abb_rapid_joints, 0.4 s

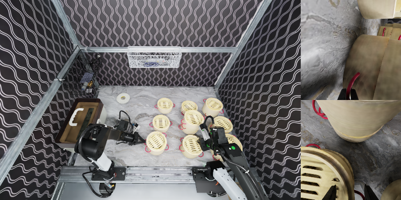R joints 9 34 31 -55 -3 -6, 173 -272 105, 49 13 -86, 26 -96 1, 38. L joints -8 94 26 -2 60 -22, 195 104 28, -6 -88 -48, -1 -48 88, 7. Camera -115 57 895, 62 0 -79, 0 -100 0
T_ROB_R: MoveAbsJ [8.9,34.4,31.2,-55.4,-3.1,-6.3], vmax, fine, tool0;
T_ROB_R: g_MoveTo 37.6;
T_ROB_L: MoveAbsJ [-8.4,94.3,26.0,-2.2,60.2,-21.8], vmax, fine, tool0;
T_ROB_L: g_MoveTo 7.2;

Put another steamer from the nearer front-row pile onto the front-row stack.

T_ROB_R: MoveAbsJ [8.4,34.0,28.8,-52.4,-4.0,-7.0], vmax, fine, tool0;
T_ROB_R: g_MoveTo 0.0;
T_ROB_L: g_MoveTo 4.9;
